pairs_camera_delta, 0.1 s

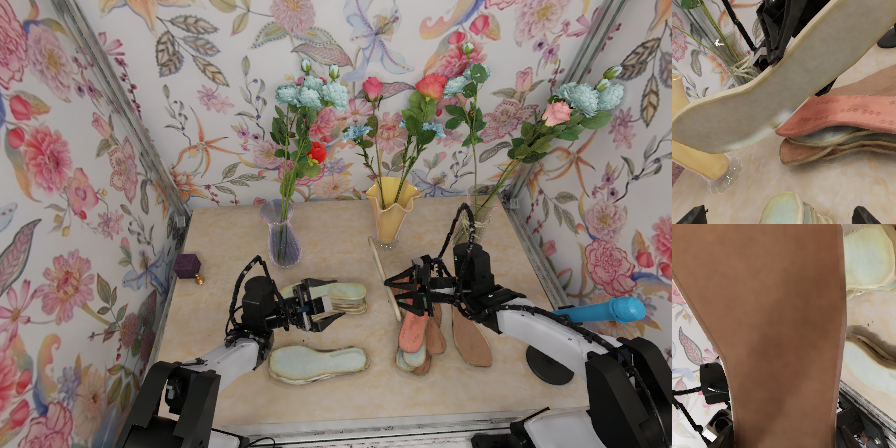R 130 154 777, -94 8 34, 25 84 49, 50. L -1 172 784, 93 -18 32, 25 95 -17, 73. Camera 883, -2 -65 -76

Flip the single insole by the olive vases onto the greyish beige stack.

R: position x=-51 y=-29 z=+3 rotation rx=+3.4 ry=-16.1 rz=-2.9 grip=-14 | L: position x=+2 y=-7 z=-29 rotation rx=+29.9 ry=+2.5 rz=+6.5 grip=+1
